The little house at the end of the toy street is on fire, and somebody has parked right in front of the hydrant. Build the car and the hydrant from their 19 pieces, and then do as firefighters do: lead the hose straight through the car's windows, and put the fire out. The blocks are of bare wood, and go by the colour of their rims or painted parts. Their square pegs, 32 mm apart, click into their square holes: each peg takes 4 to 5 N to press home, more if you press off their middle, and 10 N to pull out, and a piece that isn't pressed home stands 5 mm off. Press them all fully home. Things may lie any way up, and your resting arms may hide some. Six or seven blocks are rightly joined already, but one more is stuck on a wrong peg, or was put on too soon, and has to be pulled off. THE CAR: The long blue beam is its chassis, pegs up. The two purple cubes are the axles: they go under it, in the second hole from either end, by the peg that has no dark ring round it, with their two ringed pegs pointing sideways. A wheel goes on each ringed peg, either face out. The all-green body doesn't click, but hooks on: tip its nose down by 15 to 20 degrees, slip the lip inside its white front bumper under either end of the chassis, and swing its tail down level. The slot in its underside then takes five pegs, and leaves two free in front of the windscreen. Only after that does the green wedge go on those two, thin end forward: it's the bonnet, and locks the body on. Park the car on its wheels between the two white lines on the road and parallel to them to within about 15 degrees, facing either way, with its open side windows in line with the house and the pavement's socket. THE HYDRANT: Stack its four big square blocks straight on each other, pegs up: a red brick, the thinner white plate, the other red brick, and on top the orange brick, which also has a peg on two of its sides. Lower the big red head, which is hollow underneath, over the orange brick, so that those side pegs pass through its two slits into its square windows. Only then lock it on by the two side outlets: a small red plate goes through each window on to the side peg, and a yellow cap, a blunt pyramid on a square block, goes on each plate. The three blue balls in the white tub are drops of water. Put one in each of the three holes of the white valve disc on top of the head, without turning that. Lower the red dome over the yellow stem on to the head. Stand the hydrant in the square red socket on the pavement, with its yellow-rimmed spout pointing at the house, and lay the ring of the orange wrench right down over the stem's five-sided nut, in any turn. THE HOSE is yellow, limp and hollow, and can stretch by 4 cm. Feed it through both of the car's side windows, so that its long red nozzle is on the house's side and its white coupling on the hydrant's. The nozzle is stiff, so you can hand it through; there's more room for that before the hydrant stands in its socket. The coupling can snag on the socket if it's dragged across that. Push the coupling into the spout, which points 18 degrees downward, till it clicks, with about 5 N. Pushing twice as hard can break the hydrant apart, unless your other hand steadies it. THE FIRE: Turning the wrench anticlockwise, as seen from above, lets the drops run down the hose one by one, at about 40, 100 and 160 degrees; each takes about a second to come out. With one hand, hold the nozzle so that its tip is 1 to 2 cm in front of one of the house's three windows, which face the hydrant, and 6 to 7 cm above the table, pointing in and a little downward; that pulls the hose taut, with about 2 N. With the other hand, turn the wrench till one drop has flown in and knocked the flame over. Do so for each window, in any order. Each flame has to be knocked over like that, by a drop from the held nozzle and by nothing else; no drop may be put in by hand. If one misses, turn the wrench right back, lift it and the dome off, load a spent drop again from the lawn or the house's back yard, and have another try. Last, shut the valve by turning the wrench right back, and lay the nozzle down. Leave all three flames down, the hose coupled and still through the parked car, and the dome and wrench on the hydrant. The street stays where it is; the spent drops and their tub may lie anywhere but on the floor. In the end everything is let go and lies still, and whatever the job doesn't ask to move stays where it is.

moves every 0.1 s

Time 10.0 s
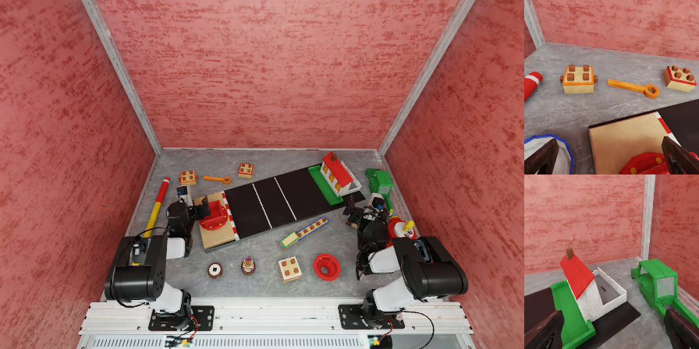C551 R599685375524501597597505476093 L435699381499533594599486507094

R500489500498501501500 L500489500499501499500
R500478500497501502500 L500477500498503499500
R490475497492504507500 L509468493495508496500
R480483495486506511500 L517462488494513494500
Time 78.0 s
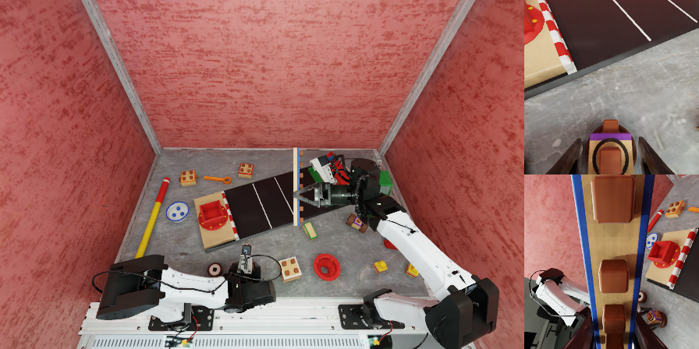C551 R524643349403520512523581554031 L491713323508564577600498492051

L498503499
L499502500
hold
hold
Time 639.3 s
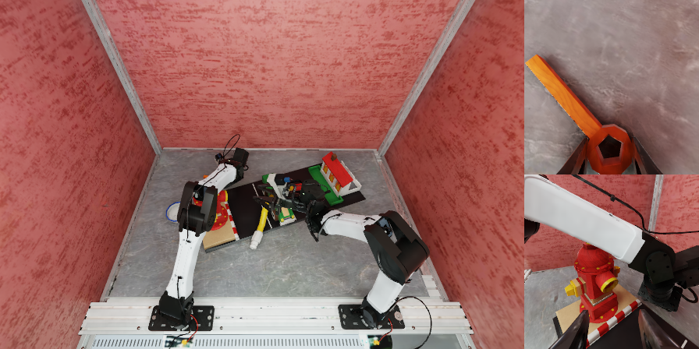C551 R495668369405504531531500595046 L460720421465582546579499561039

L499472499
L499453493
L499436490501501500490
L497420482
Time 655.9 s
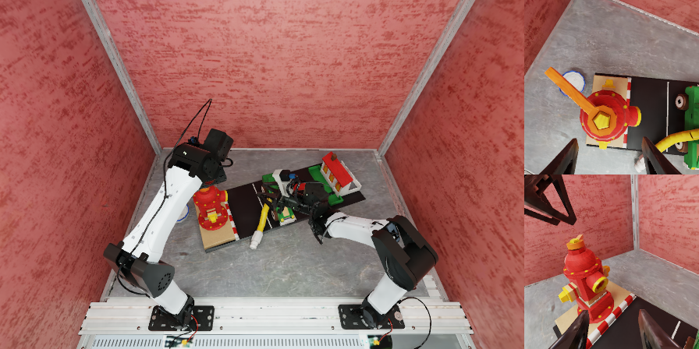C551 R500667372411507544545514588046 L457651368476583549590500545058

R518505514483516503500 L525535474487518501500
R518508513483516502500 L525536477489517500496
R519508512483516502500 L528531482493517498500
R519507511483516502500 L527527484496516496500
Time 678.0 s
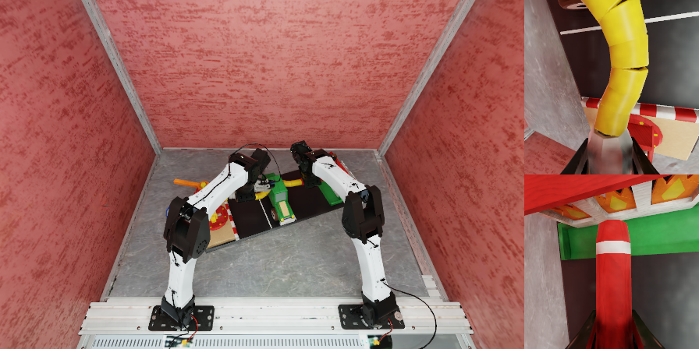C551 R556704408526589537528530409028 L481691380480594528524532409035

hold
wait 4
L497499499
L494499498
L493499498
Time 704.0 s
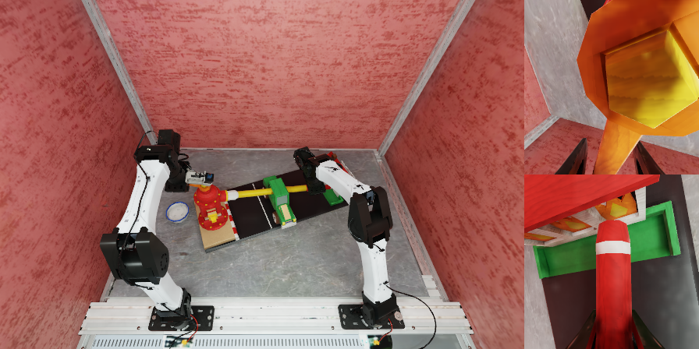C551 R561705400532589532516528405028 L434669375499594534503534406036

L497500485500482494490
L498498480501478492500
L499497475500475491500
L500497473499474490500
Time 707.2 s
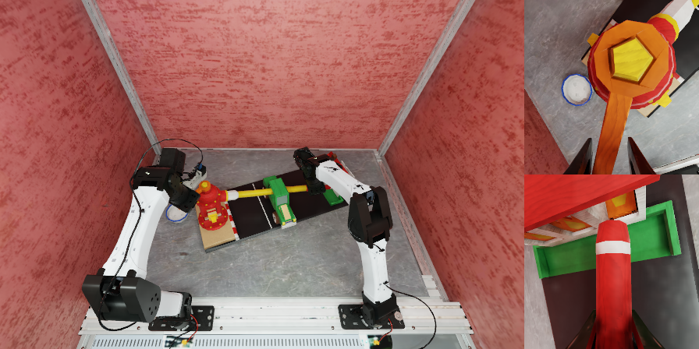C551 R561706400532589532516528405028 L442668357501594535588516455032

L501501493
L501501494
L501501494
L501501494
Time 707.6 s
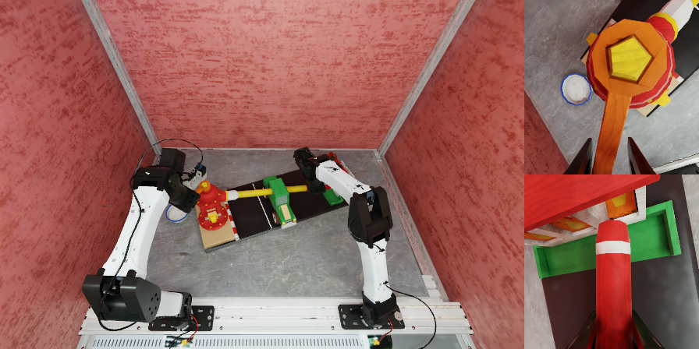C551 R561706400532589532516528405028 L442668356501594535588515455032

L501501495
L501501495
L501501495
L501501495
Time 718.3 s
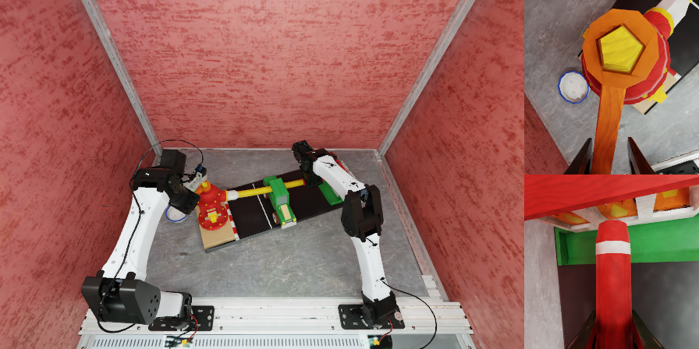C551 R558705409527590535529527408028 L442668355502594533588514455032

R500502500
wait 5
L504500498500494497500
L508500496500489495500
L512499494500484492500
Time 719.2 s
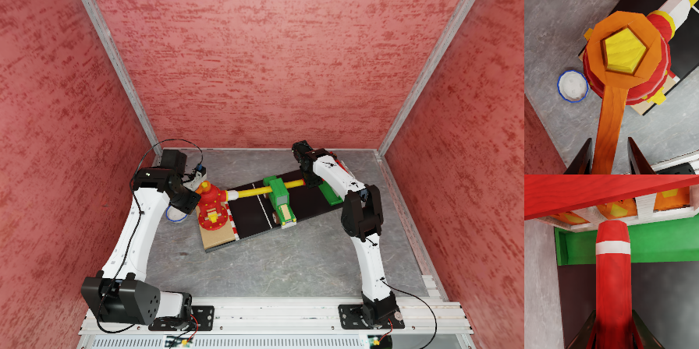C551 R558705409527590535529527408028 L443668355502594534590513459032

L515500492499481490500
L516501492498478488500
L517503492497477488500
L518505493496477488500
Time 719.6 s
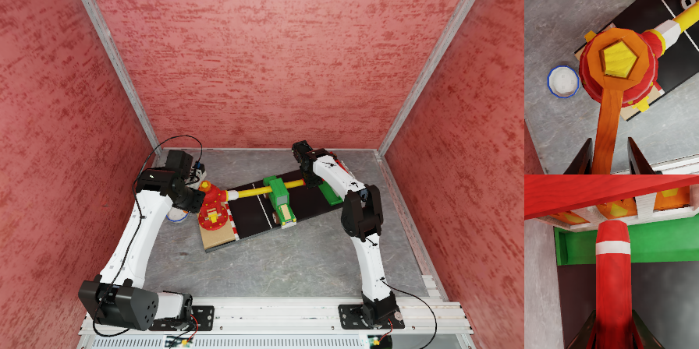C551 R558705409527590535529527408028 L448666354504593536597505477032

L518506493496476487500
L517506495495476487500
L517507496495476487500
L517507498495476488500
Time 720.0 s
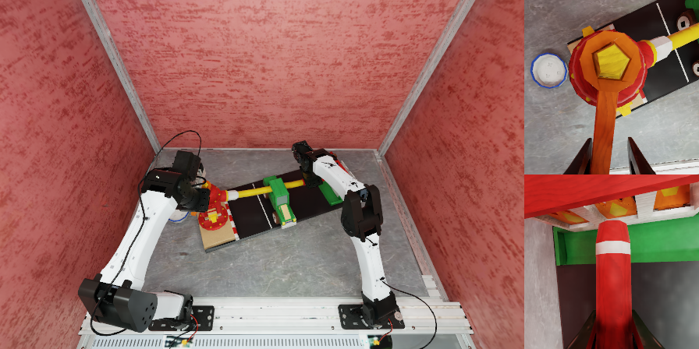C551 R558706409527590535529527408028 L452666353506593536600496495032

L517507500495478489500
L513507501495482491500
L511507502495484492500
L510506503496486493500
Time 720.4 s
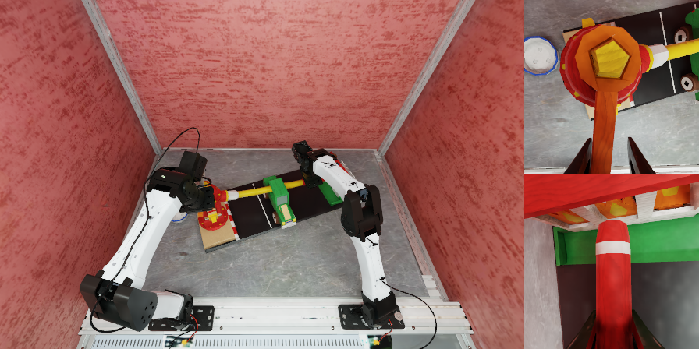C551 R558706409527590535529527408028 L456667353507594534598487515032

L511505504497487493500
L511504505497487493500
L511503506497487493500
L509503506498491495500
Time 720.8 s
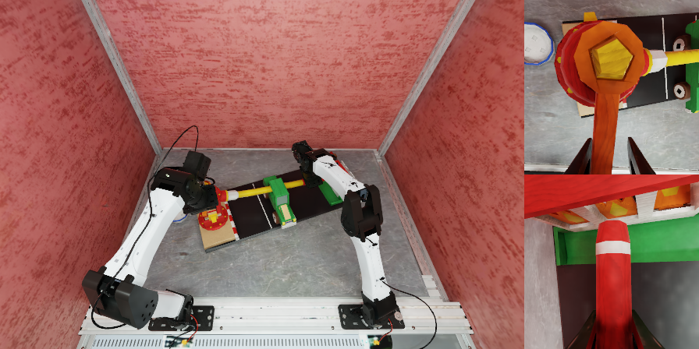C551 R558706409527590535529527408028 L458668354508594533595482526032

L507502504499494496500
L505502504499497498500
L505502503
L505502503
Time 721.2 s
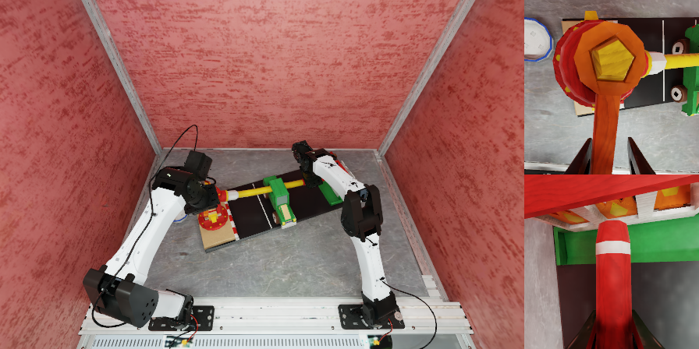C551 R558706409527590535529527408028 L459668354508594533594481529032

L504502503
L504502503
L504502503
L504502503
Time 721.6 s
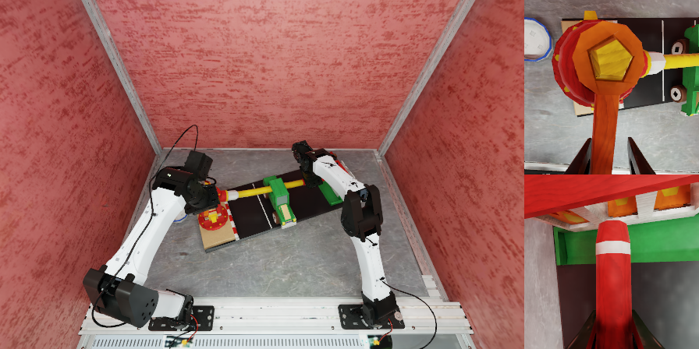C551 R558706409527590535529527408028 L459668354509594533594481529032

L503502503
L503502503
L503502503
L503501502
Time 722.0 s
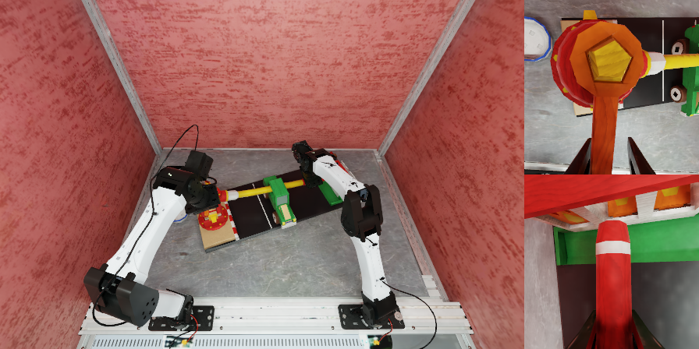C551 R558706409527590535529527408028 L459668354509594533594481530032

L502501502
L502501502
L502501502
L502501502
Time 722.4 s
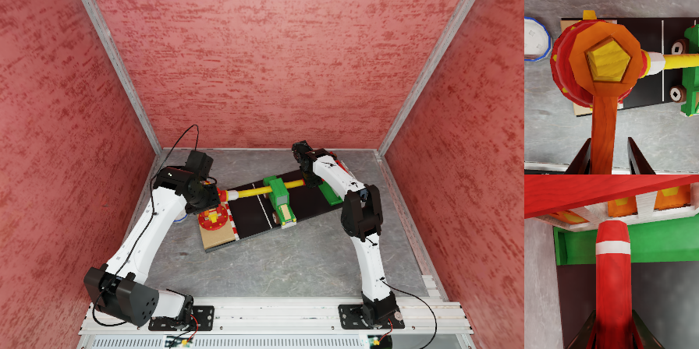C551 R558706409527590535529527408028 L459668354509594533594481530032

L502501502
L502501502
L501501501
hold
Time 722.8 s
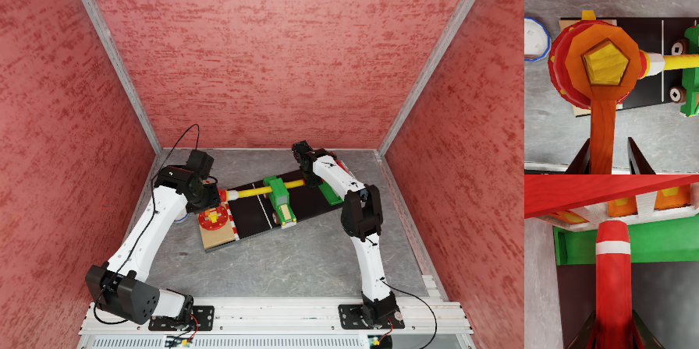C551 R558706409527590535529527408028 L460668355509594533594481530032

hold
hold
hold
hold
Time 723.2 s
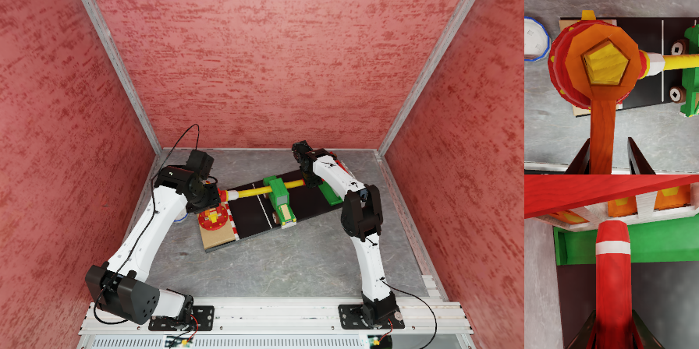C551 R558706409527590535529527408028 L460668355509594533594481530032

hold
hold
hold
hold
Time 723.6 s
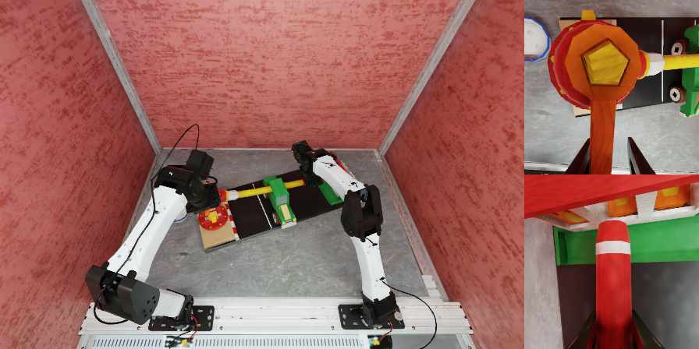C551 R558706409527590535529527408028 L460668355509594533594481530032

hold
hold
hold
hold
hold
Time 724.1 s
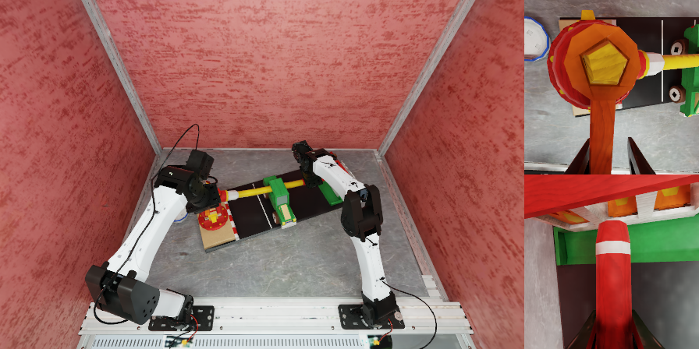C551 R558706409527590535529527408028 L460668355509594533593481530031

hold
hold
hold
hold
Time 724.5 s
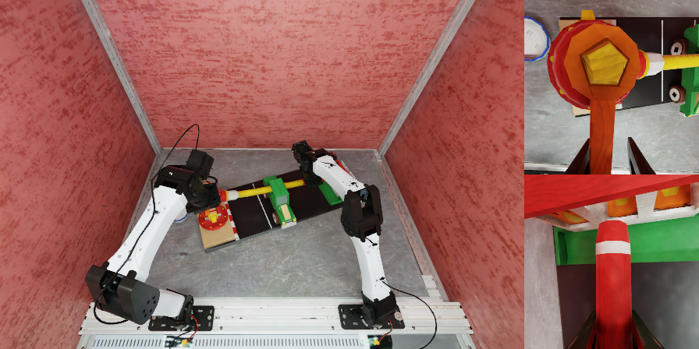C551 R558706409527590535529527408028 L460668355509594533593481530031

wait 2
R500499506499499500490
R500499511500497499490
R500499516499495499490
R502502515498494498490
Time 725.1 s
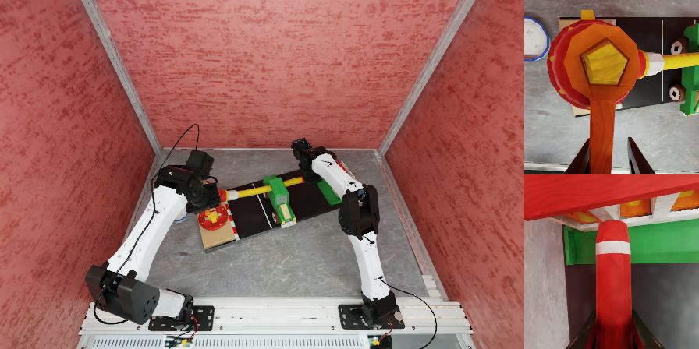C551 R557705413527589537531528409028 L460668355509594533593481530031

R503502517498493497490
R503502516498493497490
R503502510498494498490
R503502508498495498490
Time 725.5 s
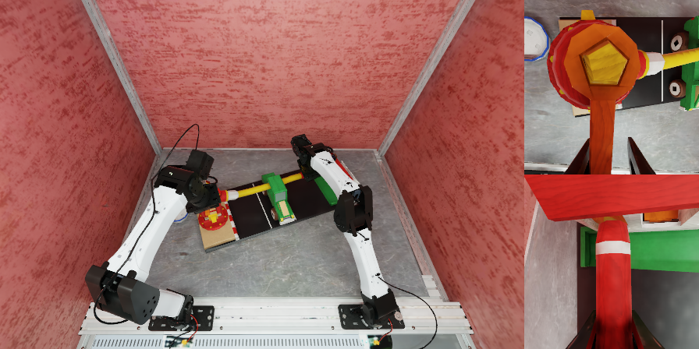C551 R556704419526589538536528411028 L460668355509594533593481530031

R504502507498495498490
R504502507498496498490
R504503504498497499490
R505503501
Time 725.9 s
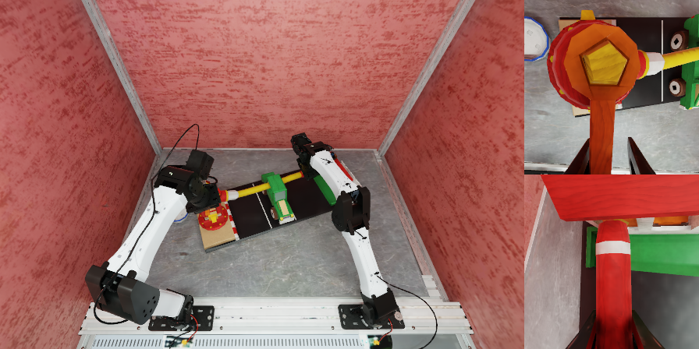C551 R556704421525589539539527412028 L460668355509594533593481530031

R502503498
R499503497498498501490
R499503497
R497504496498497501490
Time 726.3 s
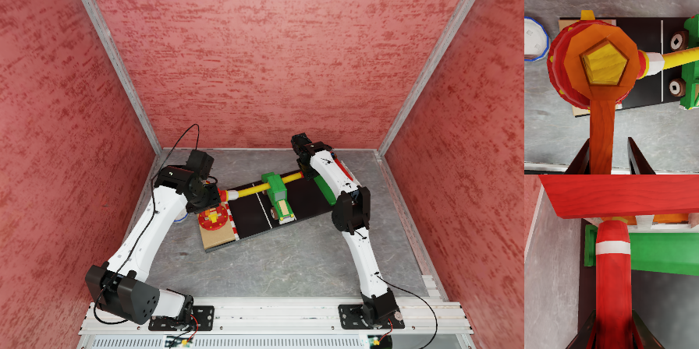C551 R556705420525589538540526412028 L460668355509594533593481530031

R494503495498497502490
R494501495499497502490
R495496498500497501490
R496494498
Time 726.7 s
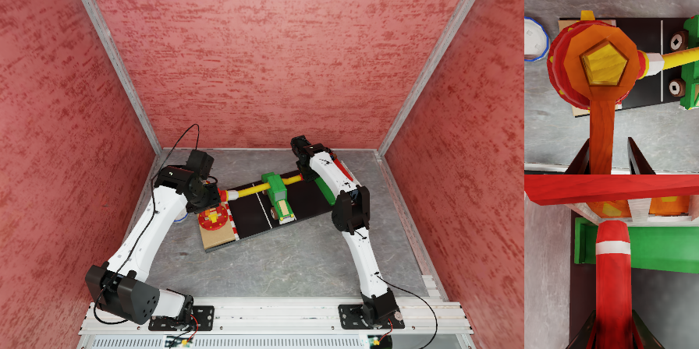C551 R555708419524591535540524412028 L460668355509594533593481530031

R496490499
R496490500
R496490500
R496490500
R496490499
R496490499
R497491499
R498491500
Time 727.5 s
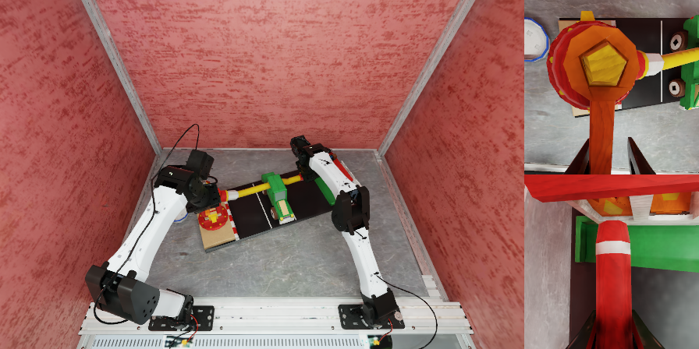C551 R555708419524591535541524412028 L460668355509594533593480530031

R498491500
R498490500
R498491500
R498490500
R498490500
R498490500
R498491500
R498490500
R498491500
R498491500
R498491500
R498491500
R498491500
R498491500
R498491500
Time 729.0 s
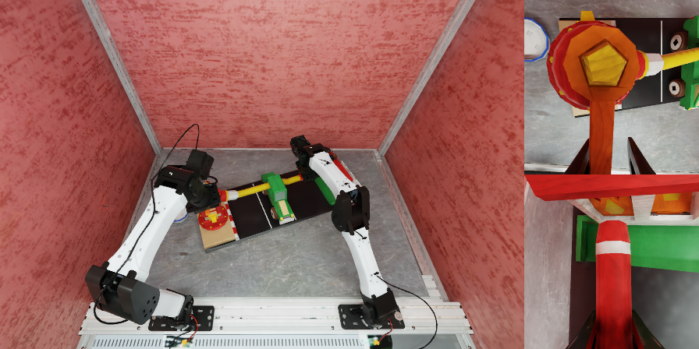C551 R555708419523590536542524412028 L460668355509594533593480530031

R499492500
R499495500
R499497500
R500499499
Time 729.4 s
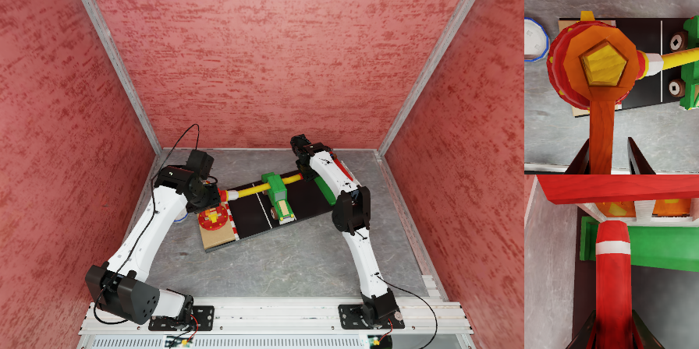C551 R554706419523590536542525413028 L460668355509594533593480530031

hold
R499495500
R498491501
R499493501
